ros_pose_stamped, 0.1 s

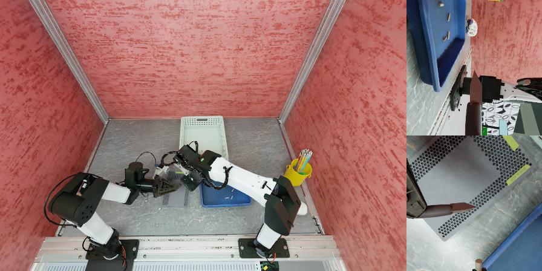R 227 -10 147, 21 24 -95, 74 -67 -1, 4. L 218 65 103, -5 -99 -14, 1 -14 99, 10. Camera -133 -58 888, 64 -1 -77, -1 -100 0
right_pose: {position: {x: 0.2269, y: -0.0098, z: 0.1472}, orientation: {x: -0.903, y: -0.398, z: -0.147, w: 0.069}}
right_gripper: {position: 0.0036}
left_pose: {position: {x: 0.2179, y: 0.0650, z: 0.1026}, orientation: {x: 0.754, y: -0.012, z: -0.025, w: 0.656}}
left_gripper: {position: 0.0095}

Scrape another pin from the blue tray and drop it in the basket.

right_pose: {position: {x: 0.2253, y: -0.0013, z: 0.1332}, orientation: {x: -0.889, y: -0.431, z: -0.140, w: 0.070}}
right_gripper: {position: 0.0000}
left_pose: {position: {x: 0.2178, y: 0.0649, z: 0.1026}, orientation: {x: 0.754, y: -0.012, z: -0.025, w: 0.656}}
left_gripper: {position: 0.0000}
